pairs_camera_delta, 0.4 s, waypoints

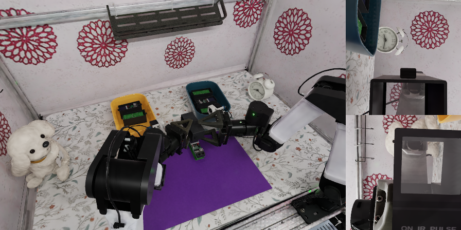R 94 48 676, -100 3 -3, 0 71 70, 67. L 57 39 700, 65 -51 56, 0 -74 -67, 40. Camera 651, 0 -72 -69

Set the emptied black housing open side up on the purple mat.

R: position x=+64 y=+20 z=+20 rotation rx=+6.6 ry=+17.8 rz=-15.2 grip=+1 | L: position x=-31 y=+52 z=-32 rotation rx=-7.0 ry=-16.0 rz=+13.8 grip=-40
